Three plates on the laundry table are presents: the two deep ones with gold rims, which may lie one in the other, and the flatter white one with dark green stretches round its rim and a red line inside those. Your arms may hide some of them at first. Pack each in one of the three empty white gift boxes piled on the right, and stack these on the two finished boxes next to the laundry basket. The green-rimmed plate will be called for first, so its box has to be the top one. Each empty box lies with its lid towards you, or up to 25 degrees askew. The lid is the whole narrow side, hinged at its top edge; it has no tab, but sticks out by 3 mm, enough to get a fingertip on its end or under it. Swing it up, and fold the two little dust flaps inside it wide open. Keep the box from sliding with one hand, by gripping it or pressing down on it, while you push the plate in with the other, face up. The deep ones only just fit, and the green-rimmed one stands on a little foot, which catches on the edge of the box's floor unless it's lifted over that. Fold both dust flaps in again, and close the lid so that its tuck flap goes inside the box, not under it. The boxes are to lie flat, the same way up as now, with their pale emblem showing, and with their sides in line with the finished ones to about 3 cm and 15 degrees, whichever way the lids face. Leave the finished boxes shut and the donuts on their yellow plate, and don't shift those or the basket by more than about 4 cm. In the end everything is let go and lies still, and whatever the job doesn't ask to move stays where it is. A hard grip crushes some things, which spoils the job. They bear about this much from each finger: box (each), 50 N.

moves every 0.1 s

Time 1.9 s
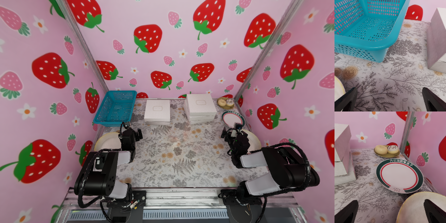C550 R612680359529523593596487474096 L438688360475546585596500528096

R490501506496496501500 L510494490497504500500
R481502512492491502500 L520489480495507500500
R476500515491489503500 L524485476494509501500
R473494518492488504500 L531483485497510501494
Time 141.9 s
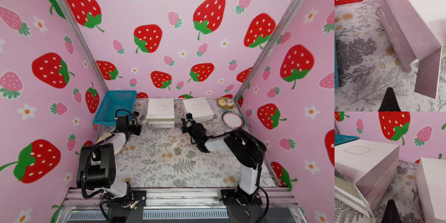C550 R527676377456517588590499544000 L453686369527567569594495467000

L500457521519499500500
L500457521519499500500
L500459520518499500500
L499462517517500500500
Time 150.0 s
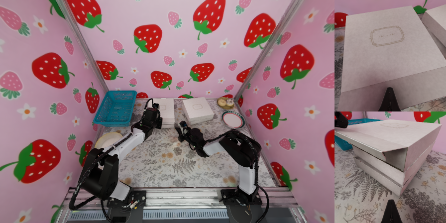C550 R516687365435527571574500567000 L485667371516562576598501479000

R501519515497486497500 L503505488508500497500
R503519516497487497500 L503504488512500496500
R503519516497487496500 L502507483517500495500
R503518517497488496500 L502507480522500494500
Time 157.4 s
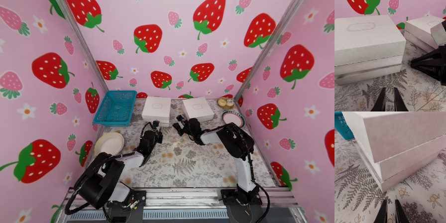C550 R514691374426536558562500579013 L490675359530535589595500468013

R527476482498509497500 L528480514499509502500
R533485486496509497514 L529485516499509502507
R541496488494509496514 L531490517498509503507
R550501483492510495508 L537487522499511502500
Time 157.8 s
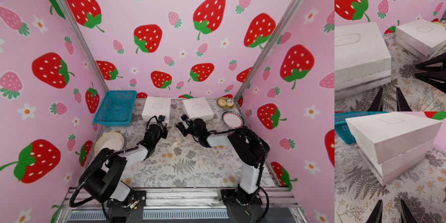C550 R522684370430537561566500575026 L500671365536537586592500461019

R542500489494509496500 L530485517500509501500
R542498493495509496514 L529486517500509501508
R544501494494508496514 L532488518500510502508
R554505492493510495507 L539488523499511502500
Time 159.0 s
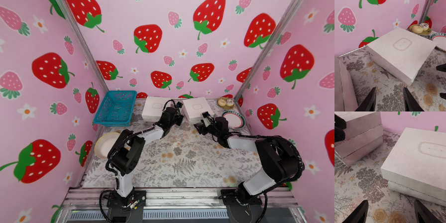C550 R558680372449545573583502556067 L528666384554540574581499441040

R539509492494505496500 L530492516500509502500
R536510494495505496514 L529494514500509502508
R536513497494505496514 L531495516499510502508
R543513501494506495508 L537493521500511502500
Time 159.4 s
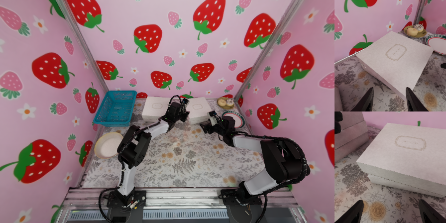C550 R570681374456548576587501549081 L537666390559541570576499435048

R535511500495505496500 L529494515500509502500
R526514509495504496514 L528499513499510502507
R521519517495505497514 L530503514499511502507
R522524523494506497507 L533504519499511502500
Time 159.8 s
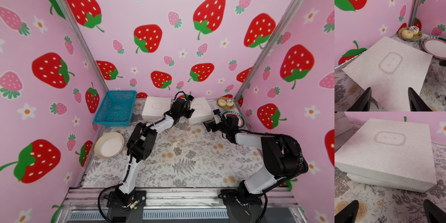C550 R578684379462551577590500544094 L546667397564541565571499430054

R522523517494506497500 L527505513499510502500
R516514508496504497500 L521506510499509502507
R510507501497503497500 L517504509500508502507
R507507497497502497500 L515502511501507501500
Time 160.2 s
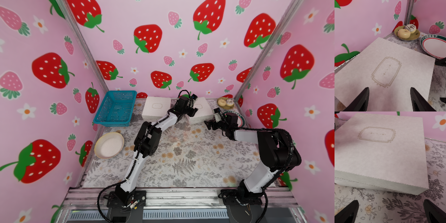C550 R581686383465552578591501541094 L553670401568543560567499425061

R507508496497502497500 L512502509501507501500
R506508495497501498500 L509501508501506501500
R506508495497501498500 L507499507501505501500
R505508495497501498500 L507497506501505501500
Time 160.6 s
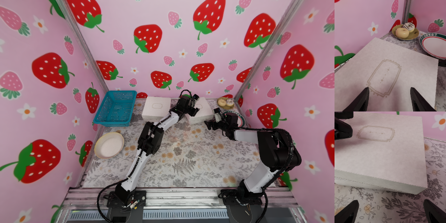C550 R582687383465553577591500541094 L556673404570544557564499423061

R504507496497501498500 L506496506501505500500
R503505496 L506497506501505500500
R502503497 L505498505501504500500
R501501498 L503497504501503501500
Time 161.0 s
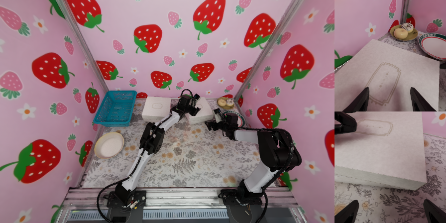C550 R583688383467555576592499540094 L559674405571543555562499421061

L501495503501503501500
L500493502501503500500
L500491502502503500500
L499492501
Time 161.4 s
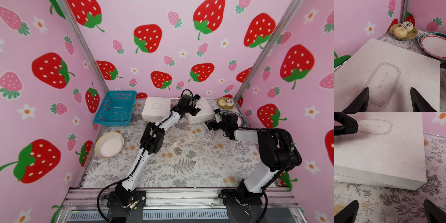C550 R583688382467555576592499540094 L559675405571544554561499421061

L499493502
L498493502
L498494503
L498498502
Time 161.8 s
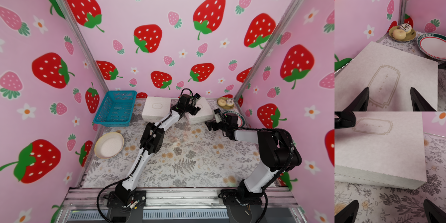C550 R583689382467556576592499540094 L559673406573543554559500420061

hold
L500502500
L501502499
L501502499
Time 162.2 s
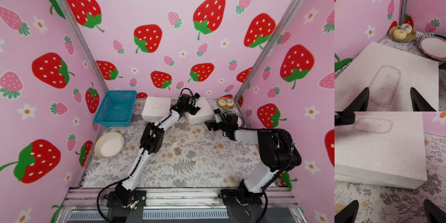C550 R583689382467556576592499540094 L559673406573543554559501419061

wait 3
R497498504 L501508500
R496498507501501500500 L501514501501499499500
R496498508 L501516501
R496498509 L501518501
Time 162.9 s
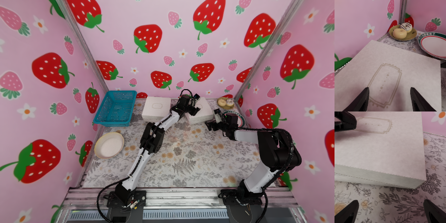C550 R583689382468556576592499540094 L559675406573543554559501419061

R495498510 L501517501
R494497511 L501514500
R495497512 L500514500500499500500
R495498512 L500514500
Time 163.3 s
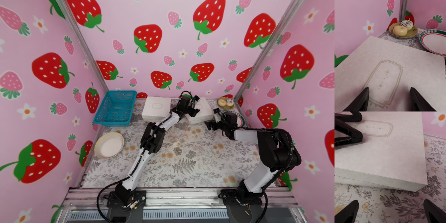C550 R582688383468555577592498539094 L559678406573543554559501419061

R495500511 L500514500
R495502510 L500514499
R496504509 L499514499
R497505508 L499514499
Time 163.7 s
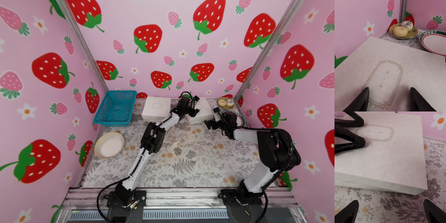C550 R582687384468554578592498539094 L559679406573541554559501419061

R497505508 L499514499
R497504508 L499514498497499501500
R497504507 L498514498497499501500
R497504505 L499514498497499501500
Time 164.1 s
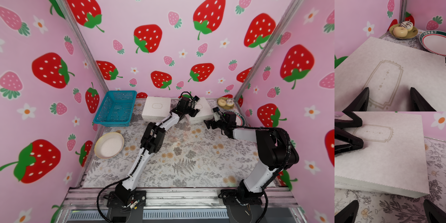C550 R581688385468555577592498539094 L559679407573541555559501419061

R498503502 L499514498
R499501502 L498514498497499502500
L498513499497499502500
L497513499497499503500
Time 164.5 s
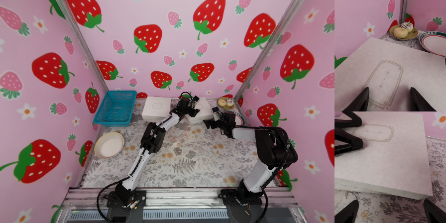C550 R581688386468555577592499539094 L559679407573540555560501420061

L497513498497500503500
L497513498497500503500
L498512498497500502500
L498512498497500502500
L498512498497500502500
L498512498497500502500
L499511498497500502500
L499511497497500502500
L499511498497500502500
L499511498498500502500
L498511498498500502500
L499510498498500502500
L498510498498500502500
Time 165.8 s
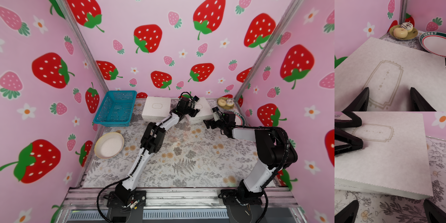C550 R581688386468555577592499539094 L559679407574540555560501420061

L498510498497500502500
L498510498497500502500
L499510498497500502500
L499510497498500502500
L499510498498500502500
R500500500500500501492 L499510498497500502500
R500500500500500501492 L498510498497500503500
L498510498497500503500
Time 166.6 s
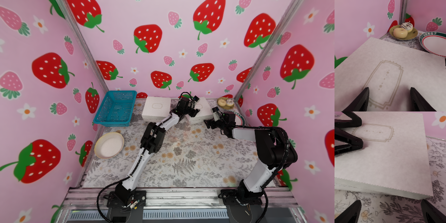C550 R581688386468555577592499539087 L559679407574539555559501420061

L499509498498500502500
L499509498
L498509498498500502500
R500500500500500500491 L498510498498500502500
R500500500500500500491 L498510498497500503500
R499500499500499500485 L498510498497500503500
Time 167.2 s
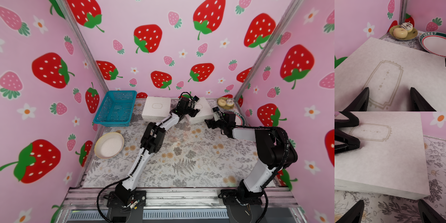C550 R582688386470555578593499537077 L559679407574539555559501420061

R497500499500499501489 L498510498497500503500
R496500498500498501494 L499509498498500502500
R493500498 L499509498498500502500
R493500498 L499509498498500502500
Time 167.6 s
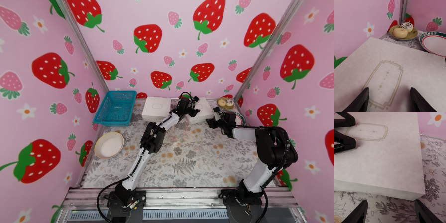C550 R583688387471555578593498536069 L559679407574539555559501420061

R493500498 L498510498498500502500
R493500498 L498510498497500503500
R494500498 L498510498497500503500
R494500498 L498510498497500503500
R494499497 L498509499498500502500
R495499496 L499509498498500502500
R495499494 L499509498498500502500
R496499492 L499510498498500502500
R496499491 L498510498497500503500
R496498489 L498510498497500503500
R497498487 L498510498497500503500
R497498487 L499509498498500502500
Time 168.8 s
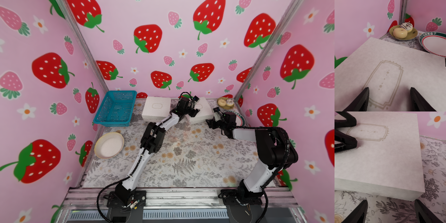C550 R583688386470554579593498536069 L559679407574539555559501419061

R497498487 L498509499498500502500
R497498489498498501518 L498509499498499502500
R497498490499498501518 L498510499498499503500
R499499494499499500518 L498510498498500503500
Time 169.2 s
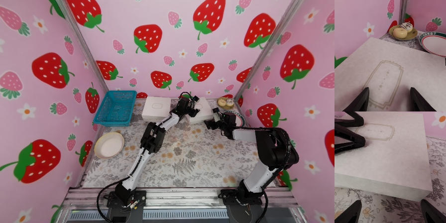C550 R581688384467554578592500539088 L559679407574539555559500419061

R504500498499501499509 L497510499497499503500
R504500502499501499505 L497510499498499503500
R505501506 L498509499498499502500
R505501506499502499491 L498509499498499502500
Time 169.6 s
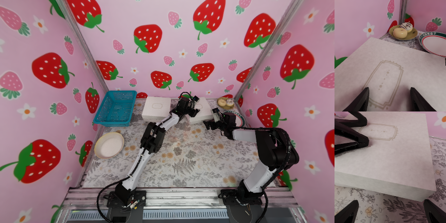C550 R580688384466554577592500540093 L559679407574539555559500419061

R506501506499502499491 L497510499498499503500
R505501506499502499482 L497510499497499503500
R502501505499501499482 L497510499497499503500
R500501504499501499487 L497510499498499503500
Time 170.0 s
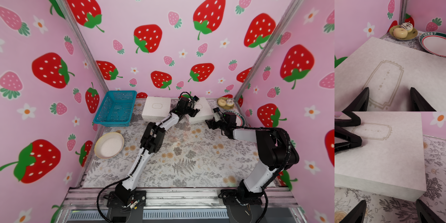C550 R582688385469555578593500538071 L559679407574539555559500419061

R499501503500500500495 L498509499498499502500
R498501502 L498509499498499502500
R498500502 L498509499498499503500
R498500501 L498510498497499503500
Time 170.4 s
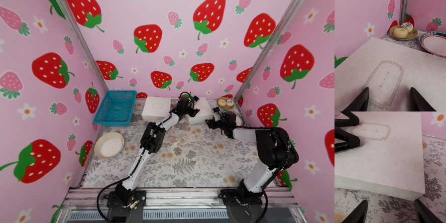C550 R582688386469555578593499538069 L559679407574539555559500419061

L498510498497499503500
L498509499498499503500
R499500499 L498509499498499502500
R499500498 L498509499498499502500
R499499496 L498509499498499502500
R500499494 L498510499498499503500
R500499492 L498510498497499503500
R500498490 L498510499497499503500
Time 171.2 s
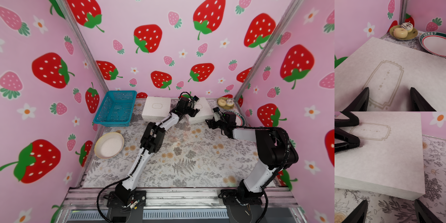C550 R582688386469555578593499538069 L559679407574539555559500419061

R501497487 L498509499498499503500
R501496485499499500500 L498509499498499502500
R502494483 L498509499498499502500
R502493483 L499509499498499502500
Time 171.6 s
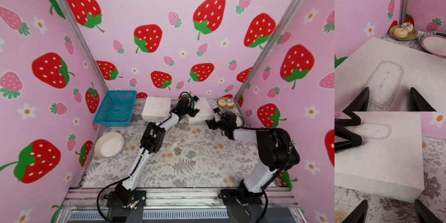C550 R582688384469555578593499537069 L559679407574539555559500419061

R502492484498499500495 L498510498498499503500
R502491484498499500495 L498510498497499503500
R503490486 L499510498497500503500
R503489486 L499510498498500503500
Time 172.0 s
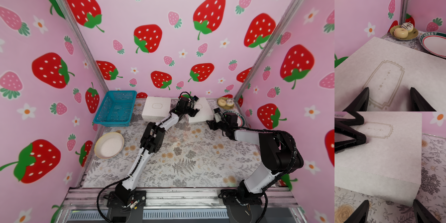C550 R582686382469556577593500538065 L558679407574539555560500420061

R503487488 L499509498498500502500
R503486490 L500509498498500502500
R506487491501500500531 L500509498498500503500
R509488493502500500531 L500510497498500503500
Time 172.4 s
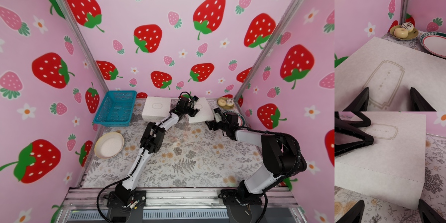C550 R580684380465556575591502541086 L558679407574539555560500420061

R516489495503502499517 L499509498498500503500
R524490498503505497500 L500509498498500502500
R524490499503506497500 L500509498498500502500
R523491499503507496500 L500509498498500502500
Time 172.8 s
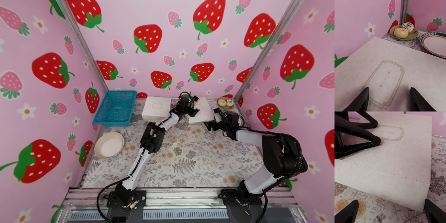C550 R579684379461556574590504544095 L558679407574539555560500420061

R523492499503507496500 L500509498498500502500
R523492500503507496500 L500509498498500502500
R523492500503507496500 L500509498498500502500
R520494500502507496500 L500509498498500502500
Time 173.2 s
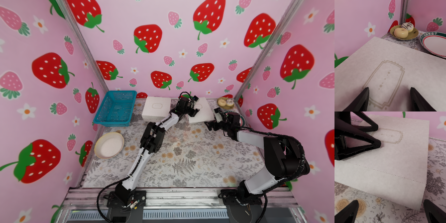C550 R580681378462554575590502544095 L558679407574539555560500420061

R518499501501507497500 L500508498498500502500
R513503501500505497500 L500509498498500502500
R509504501499504498500 L500509498498500502500
R505502502500503498500 L500509498498500502500
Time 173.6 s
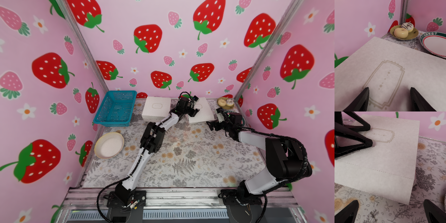C550 R583681378467555577592500540095 L558679407574539555560500420061

R503501501 L500509498498500502500
L500509498498500502500
L500508498498500502500
L500509498498500502500
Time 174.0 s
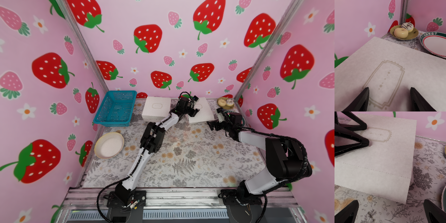C550 R584681379468555577592499538095 L558679407574539555560500420061

L500509498498500502500
R498500486501503501491 L500508498498500502500
R498500471503507501491 L500509498498500502500
R495499474509502500485 L500508498498500502500
R491493489516496500490 L500509498498500502500
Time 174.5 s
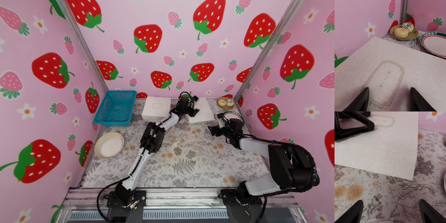C550 R584685369471555578593498536079 L558679407574539555560500420061

R490487505522492500485 L500509498498500502500
R488485509525488499490 L500509498498500502500
R486491507524486498485 L500509498498500502500
R487495505523486497490 L500509498498500502500
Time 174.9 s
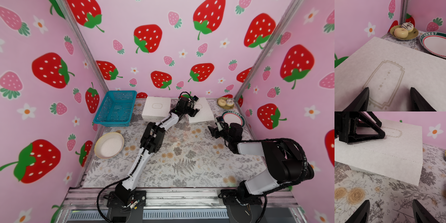C550 R582685369465541584590490543060 L558679407574539555560500420061

R490494504526482478494 L500508498498500502500
R493490504531478459500 L500509498498500502500
R495486505536475443500 L500508498498500502500
R496490503536474435500 L500509498498500502500
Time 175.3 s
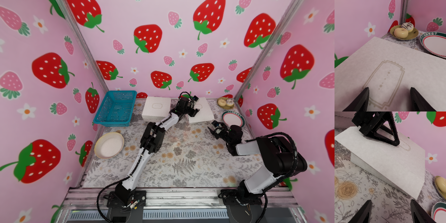C550 R580684370461532586568447551057 L558679407574539555560500420061

R497497501535474431500 L500508498498500502500
R497500501535475429500 L500509498498500502500
R496496501534479447500 L500509498498500502500
R495493501531482466500 L500509498498500502500
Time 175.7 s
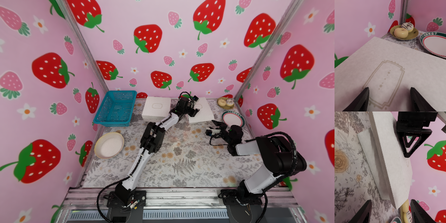C550 R580683371459528587512407536057 L558679407574539555560500420061

R495497500526484482500 L500509498498500502500
R495498500523486490500 L500509498498500502500
R494500505515490494500 L500509498498500502500
R492502510507495497500 L500509498498500502500
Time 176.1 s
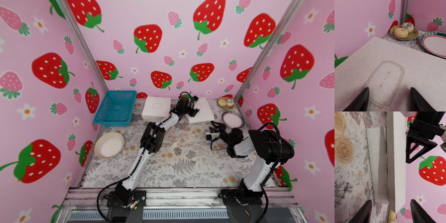C550 R580686371453520586498402522057 L558679407574539555560500420061

R490498516504497498500 L500508498498500502500
R489497522503498500500 L500509498498500502500
R488500523 L500509498498500502500
R488505522 L500509498498500502500
